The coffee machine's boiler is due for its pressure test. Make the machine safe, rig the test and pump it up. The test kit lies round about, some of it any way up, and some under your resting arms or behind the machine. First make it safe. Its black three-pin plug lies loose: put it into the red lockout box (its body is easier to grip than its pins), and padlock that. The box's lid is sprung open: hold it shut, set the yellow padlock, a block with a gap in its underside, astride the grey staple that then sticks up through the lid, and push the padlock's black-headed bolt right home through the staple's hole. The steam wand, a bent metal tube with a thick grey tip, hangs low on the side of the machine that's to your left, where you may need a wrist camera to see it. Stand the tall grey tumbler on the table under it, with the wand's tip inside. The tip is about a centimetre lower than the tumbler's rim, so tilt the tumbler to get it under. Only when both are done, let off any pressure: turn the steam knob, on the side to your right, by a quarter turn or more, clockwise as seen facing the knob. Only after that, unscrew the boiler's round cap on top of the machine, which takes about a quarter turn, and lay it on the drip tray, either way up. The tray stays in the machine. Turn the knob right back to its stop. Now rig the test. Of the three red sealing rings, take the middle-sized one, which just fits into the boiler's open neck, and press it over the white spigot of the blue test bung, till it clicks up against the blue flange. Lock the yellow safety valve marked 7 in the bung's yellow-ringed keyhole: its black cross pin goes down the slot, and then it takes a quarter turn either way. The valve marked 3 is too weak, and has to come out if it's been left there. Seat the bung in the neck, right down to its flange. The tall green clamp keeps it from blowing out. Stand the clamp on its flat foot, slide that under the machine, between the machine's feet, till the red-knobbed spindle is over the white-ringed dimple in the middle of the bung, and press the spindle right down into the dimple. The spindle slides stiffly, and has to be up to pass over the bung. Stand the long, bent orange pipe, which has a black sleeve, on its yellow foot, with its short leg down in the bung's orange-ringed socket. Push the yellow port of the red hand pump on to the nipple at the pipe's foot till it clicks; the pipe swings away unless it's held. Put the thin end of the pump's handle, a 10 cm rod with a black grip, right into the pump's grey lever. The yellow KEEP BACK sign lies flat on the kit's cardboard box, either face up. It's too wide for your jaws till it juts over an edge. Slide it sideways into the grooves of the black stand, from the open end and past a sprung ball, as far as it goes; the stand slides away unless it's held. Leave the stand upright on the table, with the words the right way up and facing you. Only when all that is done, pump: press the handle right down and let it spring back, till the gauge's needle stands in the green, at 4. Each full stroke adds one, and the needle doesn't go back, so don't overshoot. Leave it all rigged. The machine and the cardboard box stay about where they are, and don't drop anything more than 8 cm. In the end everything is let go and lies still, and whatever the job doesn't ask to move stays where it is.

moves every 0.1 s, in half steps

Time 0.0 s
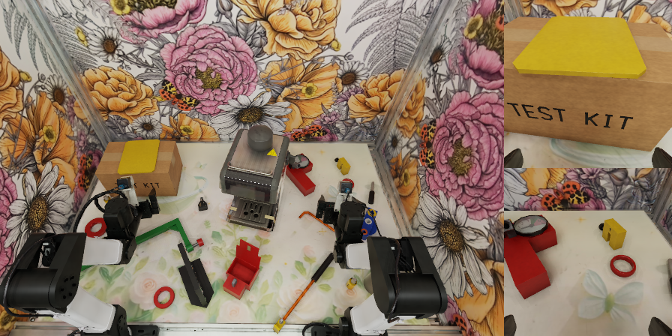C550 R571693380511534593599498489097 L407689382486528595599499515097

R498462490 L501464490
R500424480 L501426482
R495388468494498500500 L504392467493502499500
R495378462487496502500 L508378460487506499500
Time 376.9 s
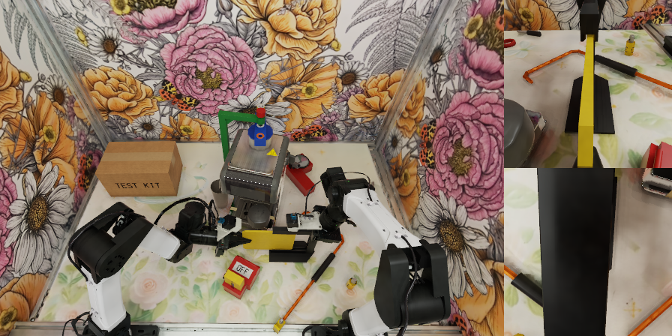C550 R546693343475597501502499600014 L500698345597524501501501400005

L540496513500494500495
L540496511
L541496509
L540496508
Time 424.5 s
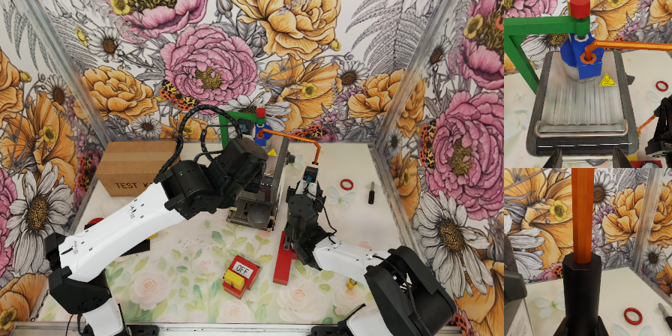C550 R545659377534502594594501466018 L499626361522551583597500474039

R501506501
R503506500
R501506501
R501506501
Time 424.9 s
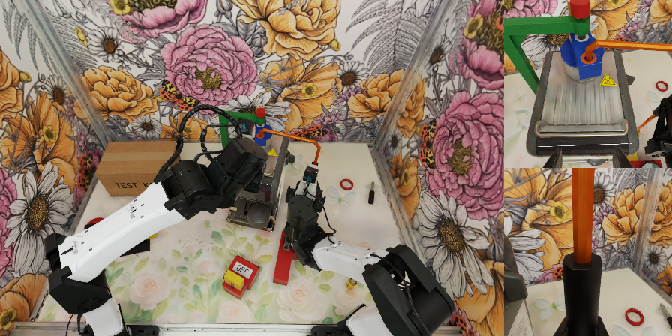C550 R545659378534501594594502466018 L499626361522551583597500474039

R503506500
R501506499
R501506499
R501506499
R500506500
R501504499
R500504500
R500504500
R500504500
R500504500499500499520
R500504500499500499520
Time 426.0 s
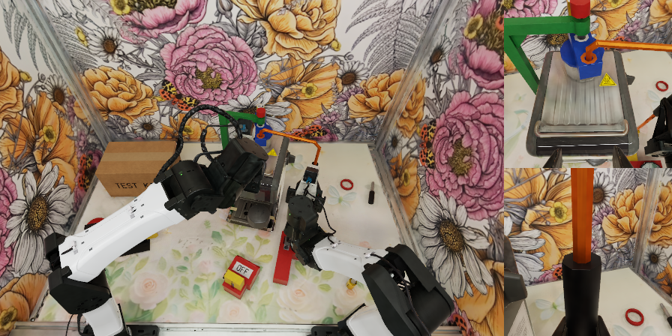C550 R545659377534501594594502466028 L499626361522551583597500474039

R501504501499500499517
hold
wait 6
R491498480
R484498459
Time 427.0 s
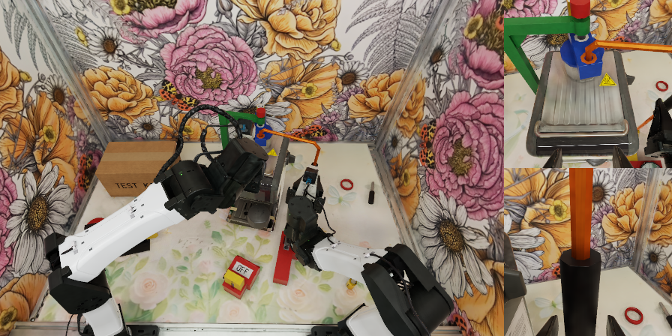C550 R544660377534502594594501466036 L499626361522551583597500474039

R482498444
R485494435
R496490444500500500507
R505496452497496500507
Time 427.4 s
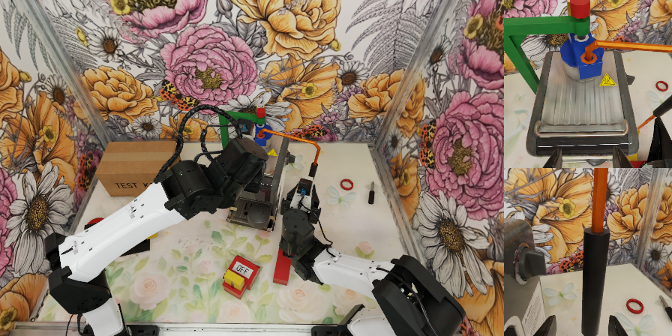C550 R540660368531502595595500469041 L499626361522551583597500474039

R515500462496486499505
R515502467494476497500
R511506477493472496500
R504508487493470496500
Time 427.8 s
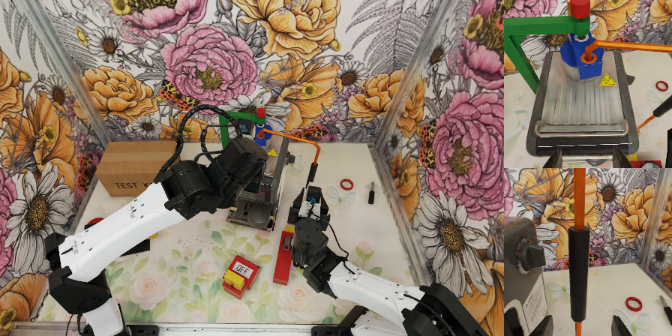C550 R543658363522502598598500478044 L499626361522551583597500474039

R500514494491470495500
R498520496490470493500
R498520496491466492500
R498520496493464493500
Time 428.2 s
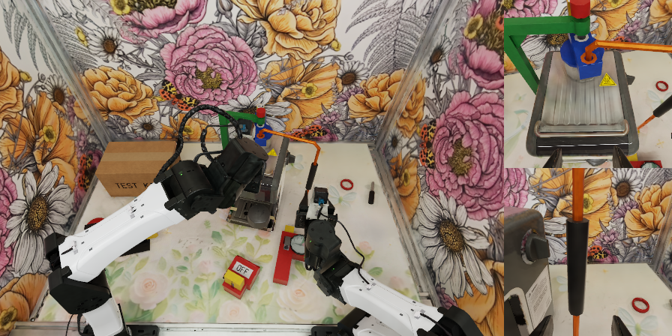C550 R545660363510505599599498490044 L499626361522551583597500474039

R497524497491460492500
R493524496491456492500
R489524497493456493500 L514524491500500497535
R484524496491458495500 L526548481503502494535
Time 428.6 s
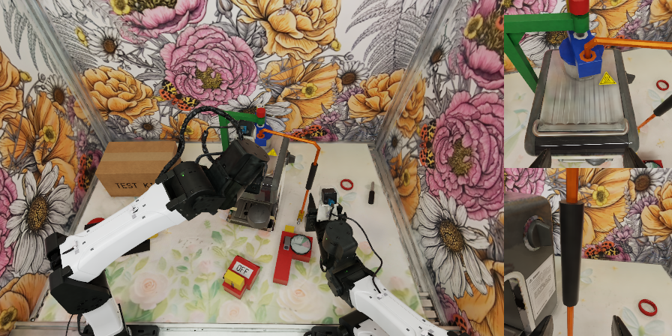C550 R548664363496509599600496505044 L500629360522552583597501474064

R482522496491458495500 L538566472503502491519
R481514493496466496500 L526528478507500484500
R483512492498470496500 L527502484512498476500
R483512492498470496500 L525496485515496473500
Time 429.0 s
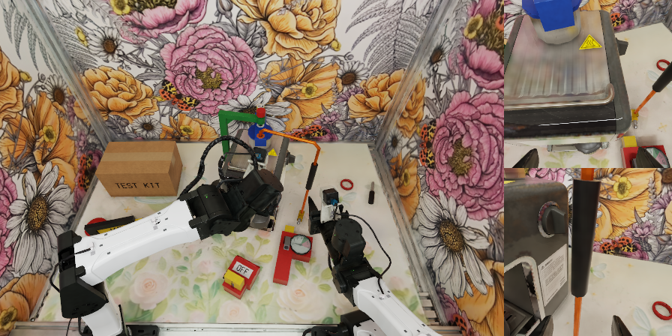C550 R547667363482513598598495519044 L505643356523554581596503472073

R491512495498472496500 L529514478515496473500
R491506495500478497500 L525504483511498477500
R489510495499476499500 L527510484509496479500
R489512495497474497500 L527510484508496477500
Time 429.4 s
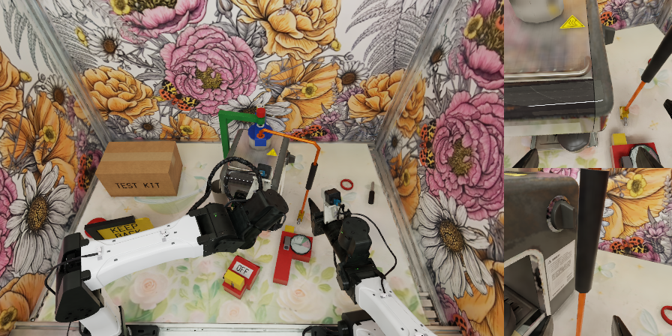C550 R548668363474515595596495527044 L510651352526551582596499471073

R496514496497472497500 L529532478507496479500
R493514496498470496500 L532546472504496484500
R490512496500468497500 L533550474501496484500
R487508496501468496500 L533556477501494487500
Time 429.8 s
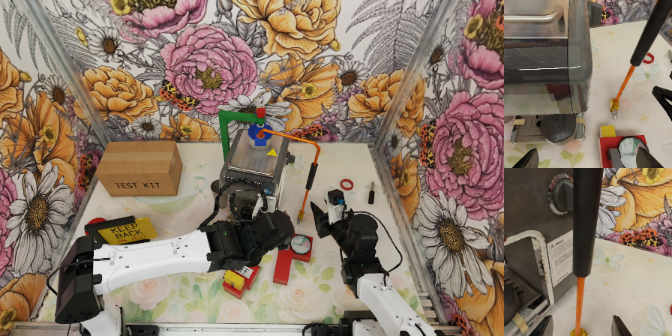C550 R549673364464520591593496537044 L514660346528550582595495470073

R491502497504464496500 L529570475497494492500
R492498500507460496500 L526574473494494494500
R493494502507458496500 L523574473491492497500
R486480500511464497500 L515546484496492496500
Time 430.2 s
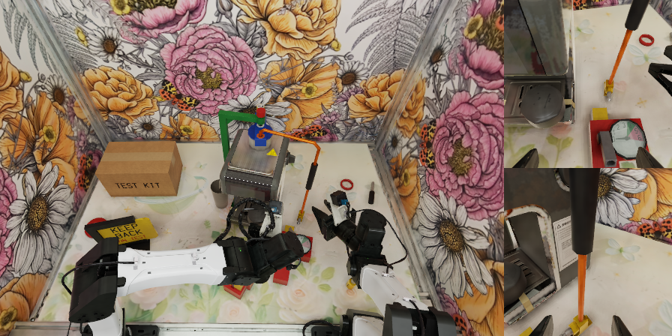C550 R551679364453525584587498549044 L518673341527553580596494471073

R486478500513464495500 L512550481493492499500
R489486500510464496500 L509558479492492500500
R494496503507464496500 L509574470489494506500
R493496499506472497500 L505560477490494507500
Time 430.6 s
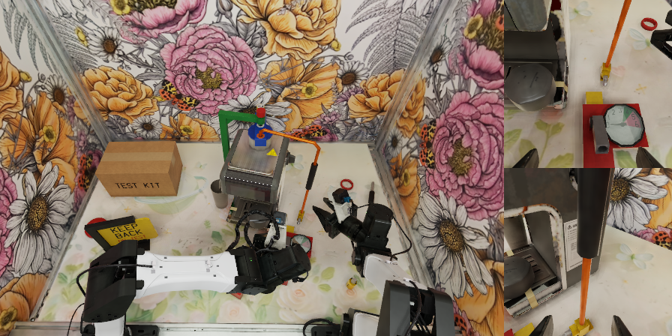C550 R551679365442524578579496561044 L521682337525557578596494473073

R491500495503472497500 L502564477489494509500
R493502496503470497500 L505564474487494507500
R499508501500468497500 L511576469485496507500
R497506497500474497500 L511556474489496506500
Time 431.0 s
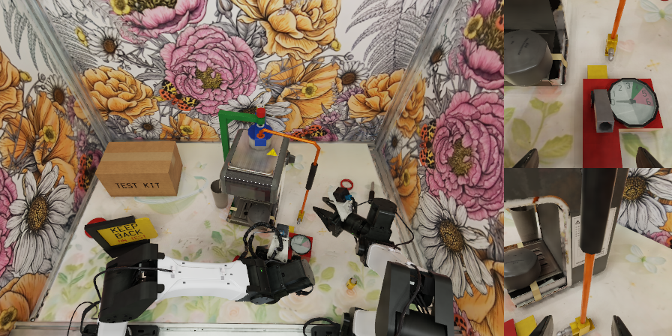C550 R551681366434526570572495569044 L521693333520562576597498475073

R496506493500474500500 L514554471487496505500
R494508492500474500500 L516554471486496503500
R498510496497474500500 L519564466485496505500
R497506494499478501500 L512556473486498506500
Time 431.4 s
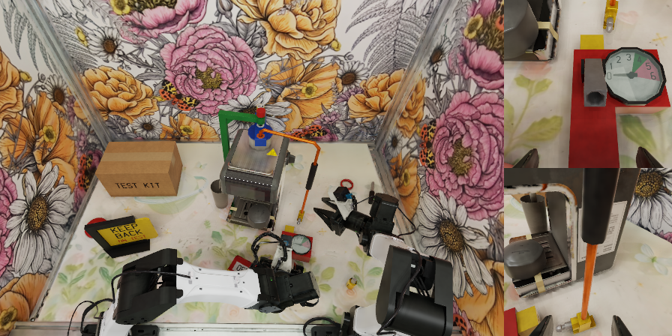C550 R552683367428528563565495576044 L523703329517567572597500477073

R497510494499476501500 L505534483490498504500
R497516494496472502500 L504508493494498500500
R499520499496470502500 L504496498
R497520497496470502500 L504496498
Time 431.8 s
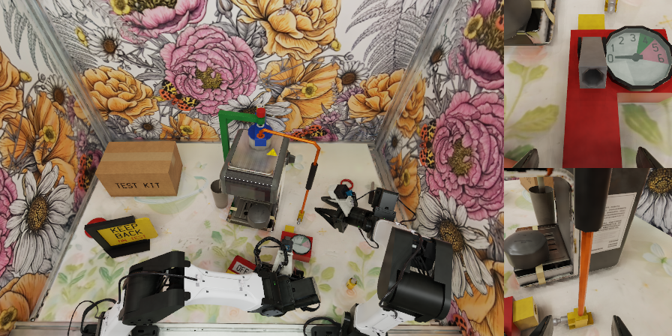C550 R553686369422531555556495583044 L523706327516569571597501477073

R496524493494470503500 L504496498
R494524492493470504500 L504496498
R494520492494474506500 L504496498
R493514487496478507500
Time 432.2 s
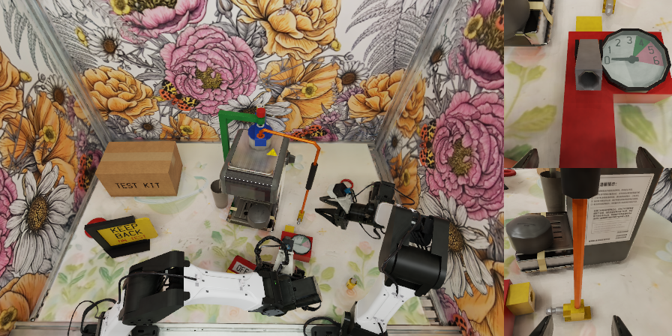C550 R553692372417534544545495589044 L524705327517569571597499478073

R493508485495480509500
R493504487495484509500
R496502490495484509500
R494502489493486510500
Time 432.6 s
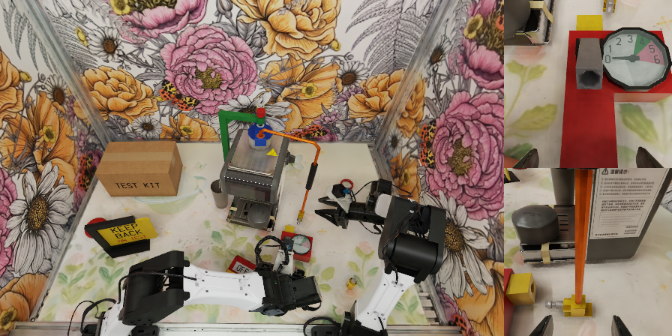C550 R554695373414536537538495592044 L524705327516569570597500478073

R494502492493486510500
R494498489493490510500
R494492486495494511500
R493488485495498511500
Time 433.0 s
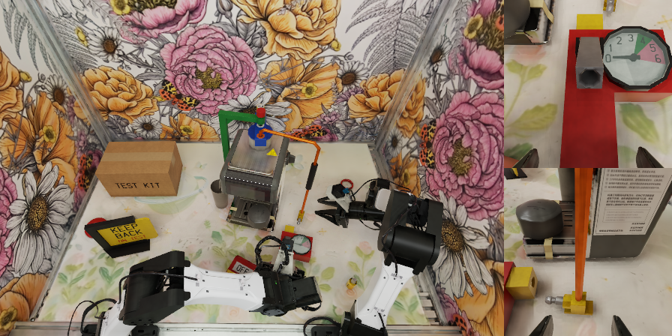C550 R554696373413536533533495594044 L524705327516569570597500478073

R494488486493498513500
R494488489493500513500
R494486489493500513500
R497488492493500510500
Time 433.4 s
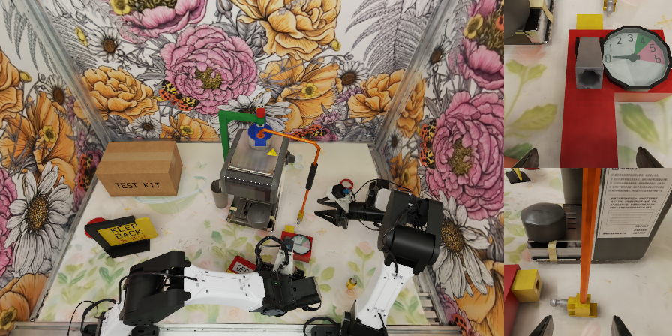C550 R553696372412534532533497594044 L524705327516569570597500478073

R497492494496500507500
R499494499
hold
hold
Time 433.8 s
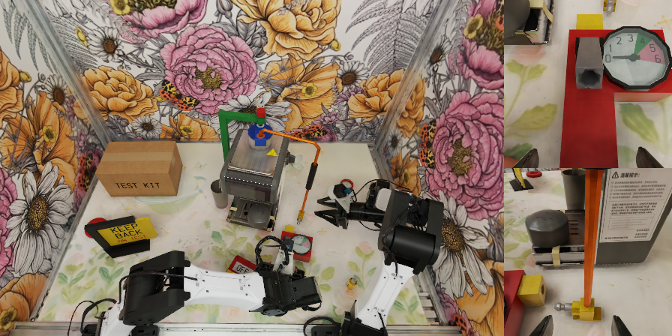C550 R553694371411532532533499594044 L524705327516569570597500478073

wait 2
L505512513
L506524523499500499500
L509528525
L508526530
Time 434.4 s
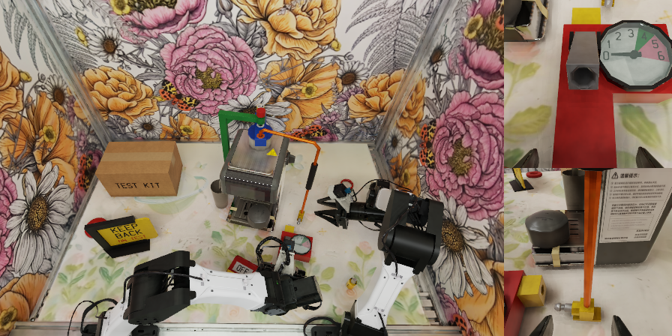C550 R553694371411532532533499594044 L525709328516570570597500477073

L505520530
L506516525
L508514521
L506514520499500499500
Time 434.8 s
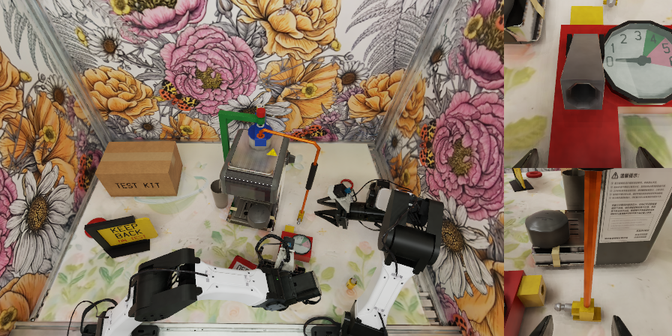C550 R553694371411532532533499594044 L525712331516570570597500478073

L506512520
L505510521
L503508520
L502504516
